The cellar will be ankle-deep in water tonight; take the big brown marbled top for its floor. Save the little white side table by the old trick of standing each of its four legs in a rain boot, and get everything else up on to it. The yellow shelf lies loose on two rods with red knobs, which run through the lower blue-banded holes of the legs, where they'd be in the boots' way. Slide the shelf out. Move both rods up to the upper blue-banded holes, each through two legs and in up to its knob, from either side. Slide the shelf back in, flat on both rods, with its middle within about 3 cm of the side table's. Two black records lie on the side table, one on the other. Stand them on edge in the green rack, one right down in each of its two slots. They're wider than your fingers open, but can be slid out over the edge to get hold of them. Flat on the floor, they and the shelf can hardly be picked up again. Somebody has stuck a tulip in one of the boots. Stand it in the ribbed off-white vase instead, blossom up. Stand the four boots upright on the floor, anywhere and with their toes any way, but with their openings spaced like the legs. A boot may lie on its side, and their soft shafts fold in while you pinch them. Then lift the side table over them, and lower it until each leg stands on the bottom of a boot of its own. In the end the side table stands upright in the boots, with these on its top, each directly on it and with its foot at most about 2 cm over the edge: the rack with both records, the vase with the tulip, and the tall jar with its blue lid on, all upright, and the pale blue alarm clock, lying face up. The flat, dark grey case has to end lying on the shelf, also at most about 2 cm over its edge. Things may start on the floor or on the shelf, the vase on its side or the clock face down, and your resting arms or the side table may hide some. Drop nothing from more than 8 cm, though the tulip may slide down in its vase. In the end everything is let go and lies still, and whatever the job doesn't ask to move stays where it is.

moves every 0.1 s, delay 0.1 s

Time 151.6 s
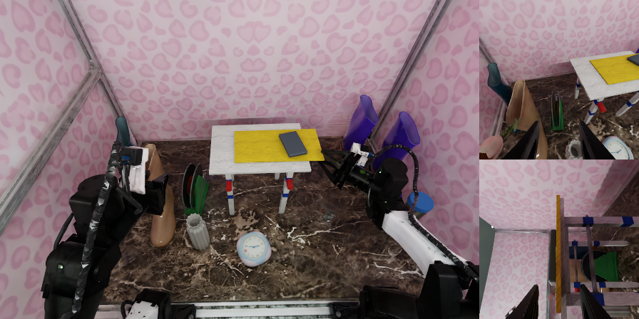C550 R560649376426501567500600499043 L451622340518535592598500481044

R492501512
R497500509
R499500506501502500467
R500500506501502500467
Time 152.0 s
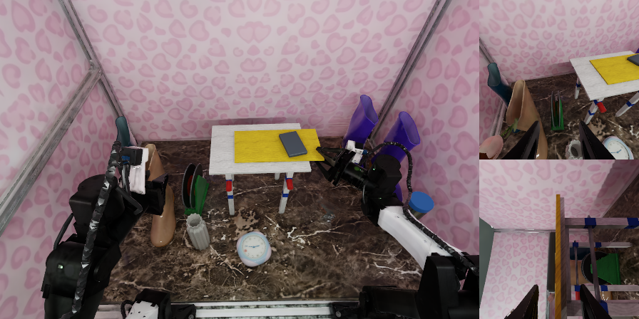C550 R558649378425501567500600499036 L451622340518535592598500481044

R500501505500502500482
R499501505
R499501504
R500501503
